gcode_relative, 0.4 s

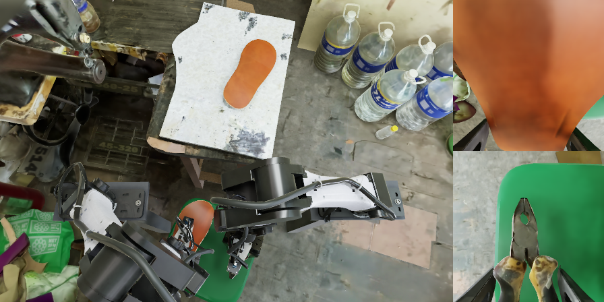R -104 -26 -201, -46 19 -87, 37 93 1, 63. L -133 151 -184, -5 3 -100, -27 -96 -2, 77. Camera -117 2 716, 34 1 -94, 0 -100 -1

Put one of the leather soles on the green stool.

T1 G91 G1 X-0.3 Y0.8 Z-30.5 A-0.6 B0.5 C0.3 S22.5
T2 G91 G1 X-0.1 Y0.3 Z-33.2 A-0.5 B0.1 C0.0 S36.2
